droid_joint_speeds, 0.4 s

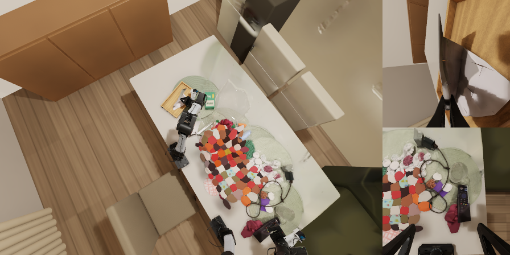R joints -13 76 96 -83 -5 -12, 277 -358 316, 46 -1 -89, 1 -100 1, 95. L joints 37 120 71 -21 -60 15, 241 678 67, -39 79 -47, 32 -36 -88, 8. Camera 54 216 1313, 10 18 -98, 86 -51 0

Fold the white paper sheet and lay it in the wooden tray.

[0.00, 0.00, 0.00, 0.00, 0.00, 0.00, 0.00, -0.06, 0.06, 0.00, -0.03, -0.01, -0.10, 1.00]
